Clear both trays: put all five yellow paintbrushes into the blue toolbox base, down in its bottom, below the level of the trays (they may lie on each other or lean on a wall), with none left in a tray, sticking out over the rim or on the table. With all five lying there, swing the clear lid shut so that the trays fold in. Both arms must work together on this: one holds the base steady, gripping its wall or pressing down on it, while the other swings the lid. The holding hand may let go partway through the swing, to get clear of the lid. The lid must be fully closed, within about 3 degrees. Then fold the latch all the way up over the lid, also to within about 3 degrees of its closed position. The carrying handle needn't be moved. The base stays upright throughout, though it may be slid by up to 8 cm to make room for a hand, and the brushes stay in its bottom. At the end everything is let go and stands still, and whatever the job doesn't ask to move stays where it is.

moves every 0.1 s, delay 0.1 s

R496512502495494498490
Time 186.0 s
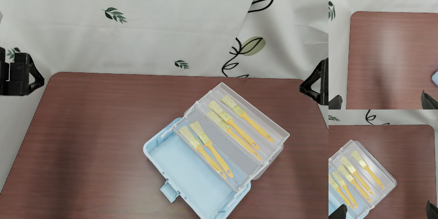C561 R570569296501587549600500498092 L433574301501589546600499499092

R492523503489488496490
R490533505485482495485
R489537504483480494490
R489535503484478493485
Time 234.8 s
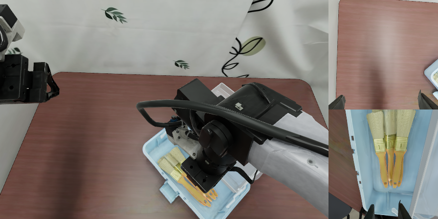C561 R521613270494599491574510567025 L441580298504593537600495503083

R515477521503501508500 L523520486490486493494
R520488526503503509500 L525520486489486492494
R525493529502504510500 L528523486487487491500
R524494529502503510500 L528523488488486491493
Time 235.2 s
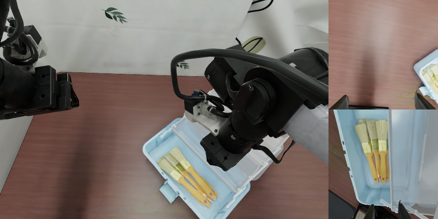C561 R528606279487599495578514561025 L450586294507596527598489514076

R523495530502502511500 L529524489488486491493
R523494530503502511500 L530523490488486490500
R523496531503502512500 L531523490488486490493
R522496532504502513500 L532523489488486490493
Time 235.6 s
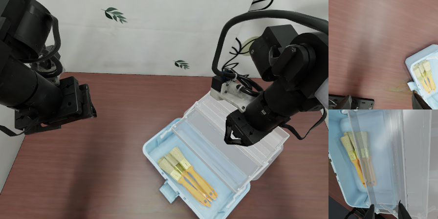C561 R540604291476597498581521554025 L460593290512598516595484528066

R520497531504502513500 L531523488488487491500
R517498530503503515500 L533524486487486490493
R515499530502505518500 L535526485485485490493
R510500523501504516500 L529521486487487491500
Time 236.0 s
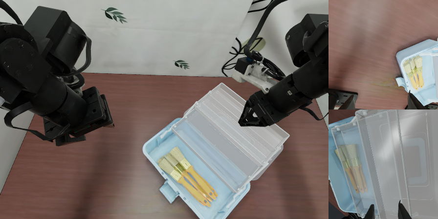C561 R548604300465594502582530549025 L468599287518598508590481538058

R509501524501504517500 L530522486486486491493
R509500528502505519500 L533523485486485490493
R508500525502505517500 L530521485486487492500
R508501525502505517500 L529522484485487492493
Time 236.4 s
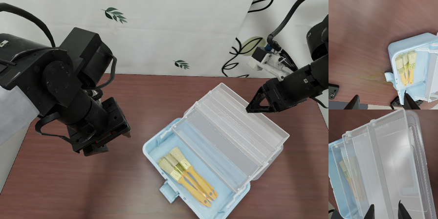C561 R555606309449586505579544542025 L479607283526596498583479552050

R507499525502505517500 L528522485486487492493
R509499526502506516500 L526522485486488492500
R504499517502504512500 L517515488489491494500
R502498514502503510500 L514514491492494496500
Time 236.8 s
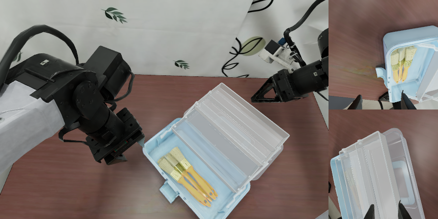C561 R559608316439578508575555537025 L486613280533594491575479563043

R501496513502502510500 L512514493496497498500
R504498514501503509500 L511516493496498499500
R503501512501503508500 L508515494496498499500
R502500510501502507500 L507514494497498499500
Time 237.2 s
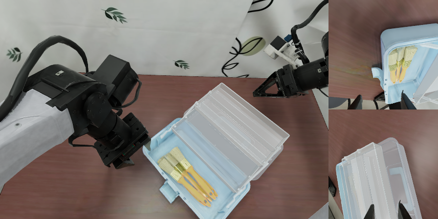C561 R561608320433574511572560535025 L489616280535593492573478564043

R501499508501502507500 L507513494497499500500
R502499509501502506500 L506512494497499500500
R502500508501502506500 L506511495
R502499508501502506500 L505512495
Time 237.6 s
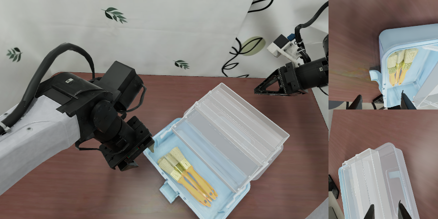C561 R562608323430571512570563534025 L490619280536593492573478565043

R501499505501502505500 L504509495
R500499503501501504500 L502507495
R498499502 L501505496
R498499502 L501505496
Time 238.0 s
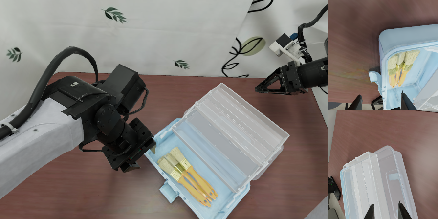C561 R563608323429569513569565533025 L491620279536593492573478565043

R498499502 L501505496
R499500502 L501505496
R499500501 L502504497
L502502498
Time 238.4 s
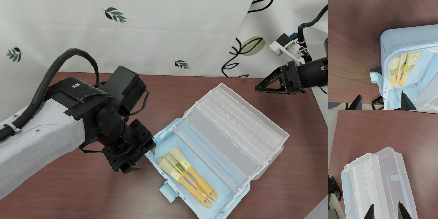C561 R562608324428568513568565533025 L491621279535593491573479566043

hold
hold
hold
hold
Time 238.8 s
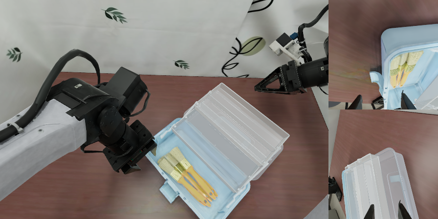C561 R562608324427567514567566533025 L491621278535593490572480566043

R495511503498503506500
R490521506496506513500
R485528508494508519500
R482529508493508523500
R479524509494508524500
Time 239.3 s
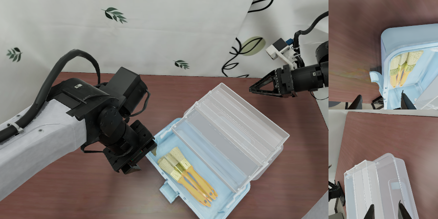C561 R560615327419557516559575529025 L491621278535593490572480566043

R476520510495508524500
R476519510495508524500
R477519509495508524500
R476519508494507525500 L504511501501499501500
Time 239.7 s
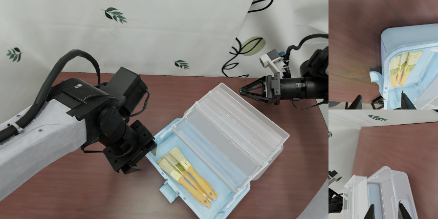C561 R556623332411539525544586525025 L491621278535593490572480566043

R475517506493507525500 L508522502
R480511502493505519500 L505520499
R480508496490502517500 L503520498500498504500
R481508495491500514500 L503518500501498503500
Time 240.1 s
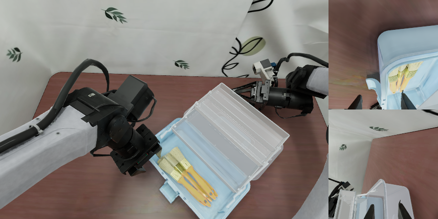C561 R552627334407522530529594520025 L495627278536593491572478565043

R482510495493499510500 L502516500501498503500
R481511491493498508500 L499511499499498503493
R482509489493498506500 L500505500500499501493
R483510489494497505500 L501503500
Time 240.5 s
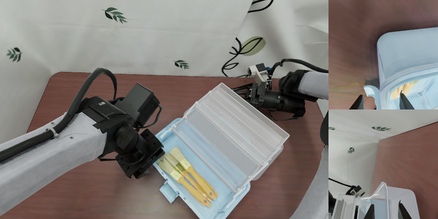C561 R549629334405515529521596517025 L496631278536593490572479566037

R484510489494497504500 L501503499500499500500
R490506493497498502500 L500502500500499500488
R494501496500500501500 L499501501500499501488
R497499498501500500500 L499500501500499501494
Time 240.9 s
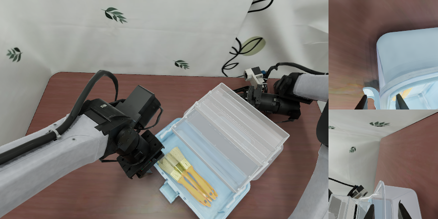C561 R547631333405514528519597516025 L497632277536593491572479566026

R496497496
R496495497500500500491 L499500501500500501475
R496495497500500500491 L499500501500500500475
R495495496499499501495 L499500501500500501492
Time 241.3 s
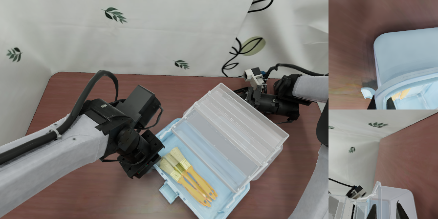C561 R547631333405513529518597515017 L497632278537593491572478566009

R495495495 L498500500500500501492
R495496497 L499500501500500501492
R497496499502499498500
R498496499501499498490 L499499501
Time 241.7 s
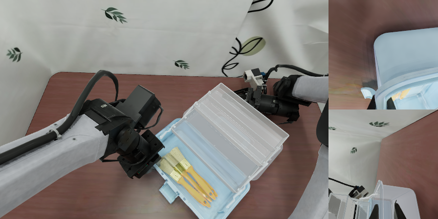C561 R547631333405512528517598514016 L497632278537593491572478566009

R497496498500499499490 L499498501
R498499498 L499498501
R498502498 L499498501
R498502498 L499498501
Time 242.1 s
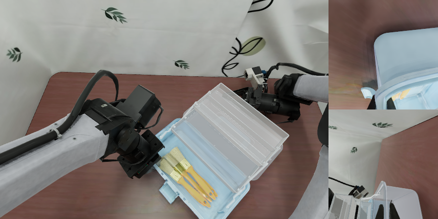C561 R547630333405513528518597516005 L497632278536593490572479567009

R498502498 L500498501
R498502498 L500498502
R499502499 L500498502
R499502499 L500499502
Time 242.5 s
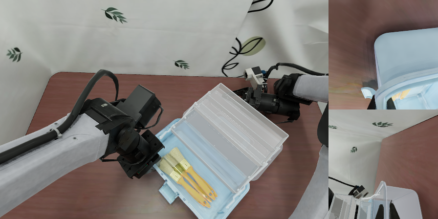C561 R547630333405513528518597516005 L497632277536593490572479567009

R499502499 L501499502
L501499501
L501499501
L501499502
L501499502
L501499502
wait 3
R500499499502500495500
R501496499504500490500
R500485499507500487500
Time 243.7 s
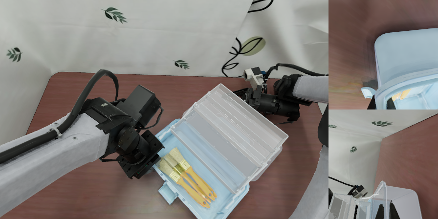C561 R546630332405516528521596518005 L496632277535593489572480566009

R499478499510500485506
R497472498512500484500
R496471497512501483500
R494470495512501483500
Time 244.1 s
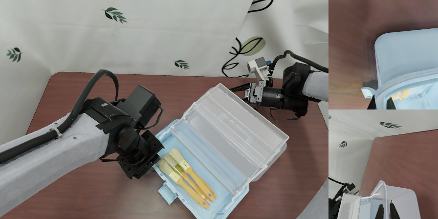C561 R546621331409529532539586533006 L496632277535593489572480566009

R492470493512501484500
R490471491512501484500
R488471490512501485500
R486472488512501485500
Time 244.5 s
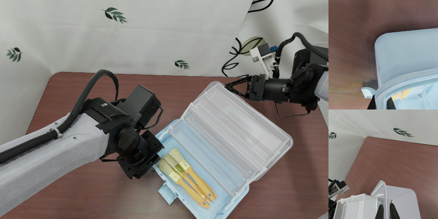C561 R543611329417541538556568548006 L496632277535593489572480566009

R484472486512501486500
R481473483512501486500
R479474481512501486500
R477477479512501487500
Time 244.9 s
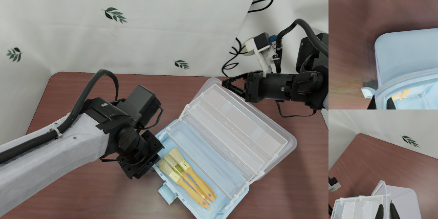C561 R537601324427550547568544558006 L496632277535593489572480566009

R476480479511501487500
R475485478510501488500
R476488479510501489500
R477493480510501489500
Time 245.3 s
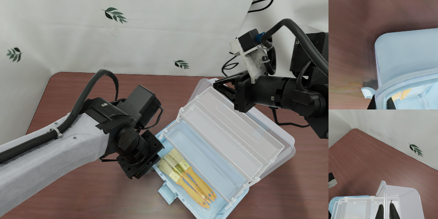C561 R530595317436554555573522564005 L496632277535593489572480566009

R478496481509501489500
R480499483508501489500
R483501485508502490500
R485503487508502490500 L500496502501500499528
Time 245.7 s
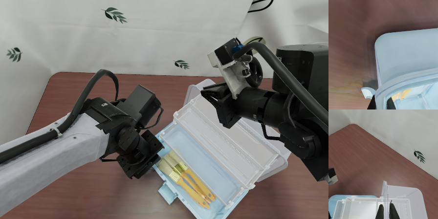C561 R520592309445555563574499567005 L496632277535593490572480566009

R486504488507502491500 L501493505502500498528
R486506488507502491500 L499487505503500498520
R486507489507502491500 L492486499500500499500
R487508489507501491500 L487473500
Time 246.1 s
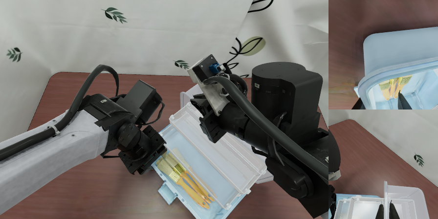C561 R515592304450554568574485566005 L498630280537593493572477566036

R488508490506501491500 L484462500500501497500
R491508493504501493500 L487467499500502496500
R491509494504501493500 L482481506496501494500
R490510493504501493500 L476494512491500493500
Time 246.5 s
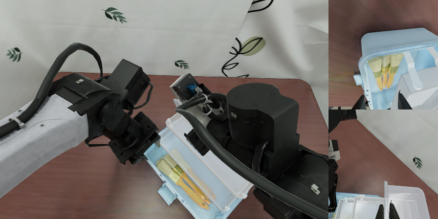C561 R511593300456552573571472564005 L494618284540592496569473567036

R490510493505501493500 L475499517488499492500
R488515492505501492500 L478500517488500490500
R487519491504501490500 L481497519488501488500
R487522492504501490500 L483494519490501487500
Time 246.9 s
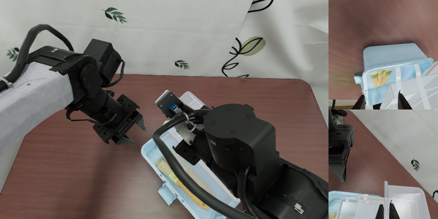C561 R506595296461549578567458560005 L484615296547588490562475575036

R484525490506501488500 L490495515489499484500
R482528487509501485500 L496495508487497482500
R482530485511502483500 L501495503485496480491
R484532486512502482500 L504495500485495479491
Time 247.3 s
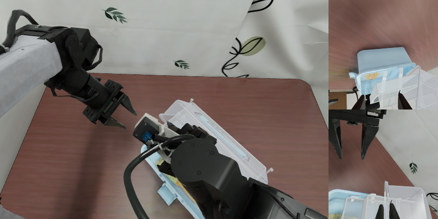C561 R500600290467543584560441554005 L480613304559579485554475580032

R487533488512502482500 L506494499485494478490
R489535489512502481500 L507493499484492478495
R492538491512502480500 L507492500484492478492
R494539492512502480500 L508492500484491478494
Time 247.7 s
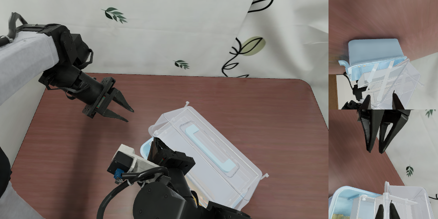C561 R494607286474535590550425544006 L480612306572567481545477586022

R497538494512502480500 L509494497483492480492
R499537496512502479500 L509496494481492481495
R501534498511502480500 L508497493485494486500
R503532499510503481500 L505497495491496490500
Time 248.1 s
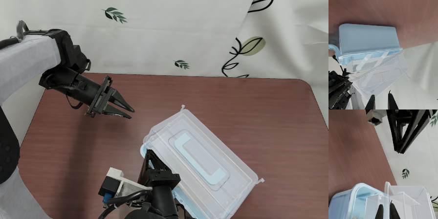C561 R491617283478525594536412532006 L482611307583551478535484592013

R505527500508503484514 L504497494494497493500
R506524501506503485508 L502498493494498495500
R498512500505503490500 L502499492494498496500
R489503499504504495500 L501500492494498496500
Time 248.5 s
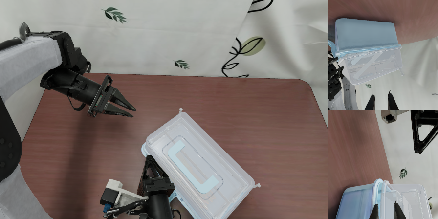C561 R490625281481519596523406524014 L482610307586547478532484593013

R484500496503503497500 L501501493494499497500
R480497493502503500500 L501502494495499498500
R483495490494498498500 L501503496
R487493490487494497500 L500502497
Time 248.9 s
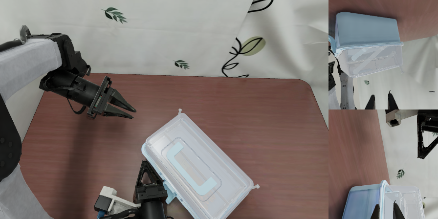C561 R488627277484521596510403523014 L483609306587544478531487594013

R488486490483492502500
R482483489480491506500
R484491490478491503500
R487495491478492500500
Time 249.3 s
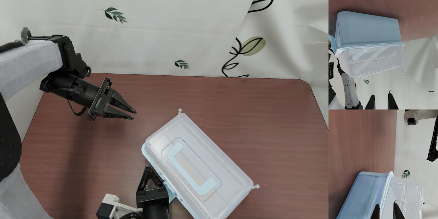C561 R491625274482537591497407537014 L483610305587543478531488594013

R487496491477491498504
R488497491477491497505
R488496492477490496510
R488497491477489494508
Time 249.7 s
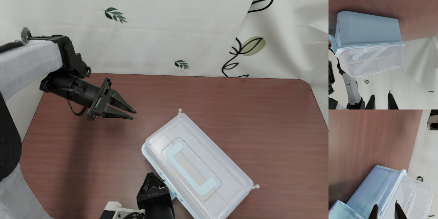C561 R492626270481558580483418555020 L483610305587543477530488594013

R489497491477488492511
R490498491477488491508
R490498491477488492511
R491499490477488492508
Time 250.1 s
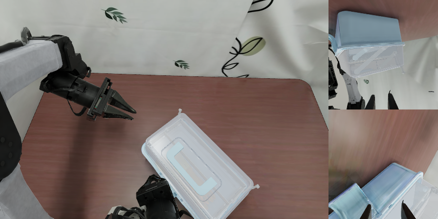C561 R495626267486576563466436569034 L483610305587543477530488594013

R492500490477488491511
R493503490477488490508
R493504490476488490511
R493503490476488490508
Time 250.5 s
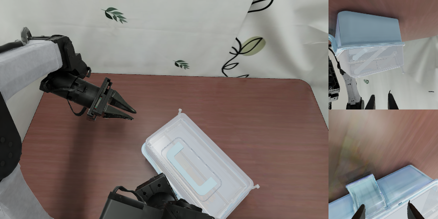C561 R497627264493589545451458576049 L483610305587543477530488594013

R493503490476488490511
R493502491477489492508
R490501494482491496500
R490500494486493499508
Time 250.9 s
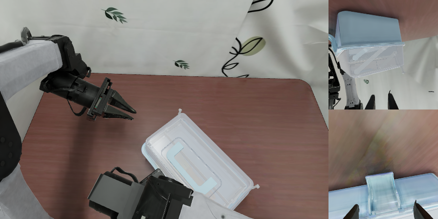C561 R500628261505597526439483578062 L483610305587543477530488594013

R491500494487495499508
R493500494487496499500
R492501494487496499500
R492500495489497499500
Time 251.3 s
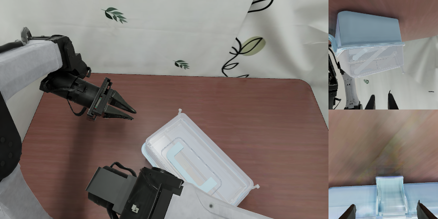C561 R501628259510598515434495575070 L483610305587543477530488594013

R490500498491498501500
R489499500494499503500
R489499501495500503500
R490498502495501503500
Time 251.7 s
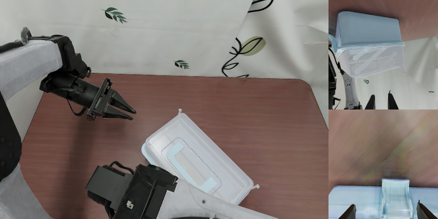C561 R501629257512599512432499573070 L483610305587543477531488594013

R490498502495501503500
R490498502495501503500
R492499501496501503500
R495500500497500502500
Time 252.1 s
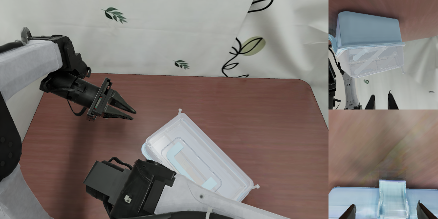C561 R499628258510599509432500574070 L483610305587543477531488594013

R497500500
hold
hold
hold
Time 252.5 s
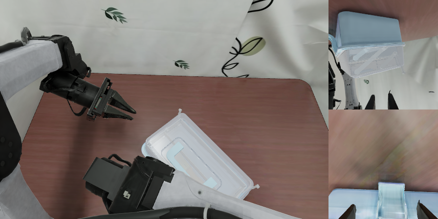C561 R499628258509599507432501574070 L483610305587543477531488594013

hold
L512496492500502499500
L524491484499503498500
L530487480499503498500
R502512505504502497500 L537480478501503496500
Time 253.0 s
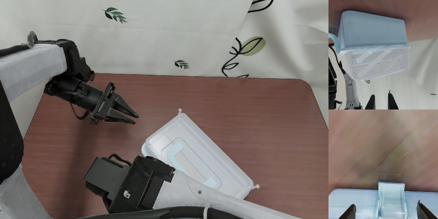C561 R499628258509599507432501574070 L487612301586543472534492594013

R504523508507504494500 L539476479502501495500
R508531510508505491500 L539477479501500495500
R515534506508504488500 L533487480499499496500
R518533503508502488500 L526496481497498497500
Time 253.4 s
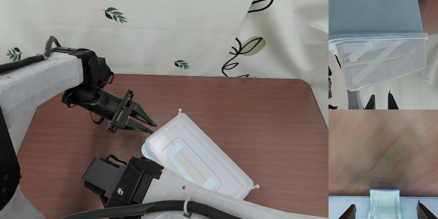C561 R498635261513599511435500576070 L498609294586542472537487592013

R516528501507501490500 L516507487495498498500
R515523500506500492500 L510512491493498498500
R510513501503500495500 L505514499498499500500
R507507501501500497500 L502516504502500501500
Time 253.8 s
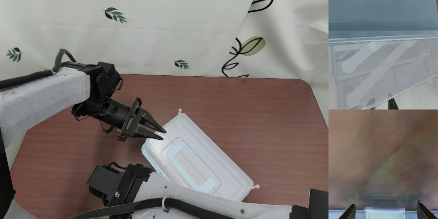C561 R499642262518597515435500576070 L502611292589536473533489594013

R506504500500500498495 L500517503502501503500
R505504498500499498495 L499517501502501505500
R505503498500499498495 L498517500502501506500
R505503498500500498495 L498518499502502507500
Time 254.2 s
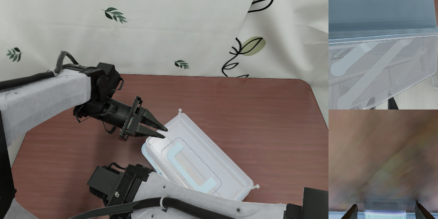C561 R499642262519597515435501576064 L502610293591532474531488594013

R505503499500499498495 L498518499502502507500
R504503499501500499495 L498518499502502507500
R504503499500500498495 L498518499502502507500
R505503498500500498495 L498518499502502507500
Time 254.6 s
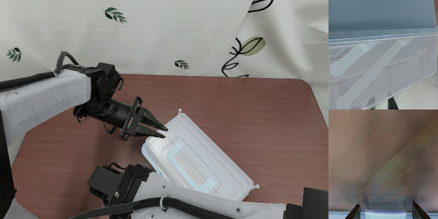C561 R499642262519597515435501576056 L502610293591532474531488594013

R505503498500500498495 L498518499502502507500
R504502499500500499495 L498518499502502507500
R503501499501500499495 L498518499502502507500
R502501499500500499495 L498518499502502507500
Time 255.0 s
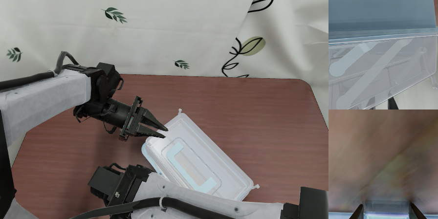C561 R500643262520597515435501576049 L502610293591532474531488594013

R502501499500500500495 L498518499502502507500
R502501499500500500495 L498518499502502507500
R502501498500500500495 L498518499502502507500
R502501498500500500495 L498518499502502507500
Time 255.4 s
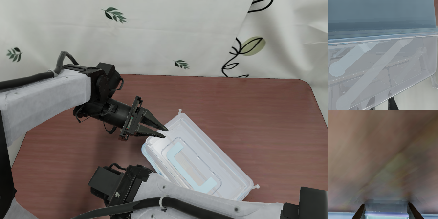C561 R500643262520597516435501576047 L502610293591532474531488594013

R497497496497500504509 L498518499502502507500
R492492493494500508500 L498518499502502507500
R486486491493500511500 L497518499502502507500
R480479489491500513500 L498518499502502507500
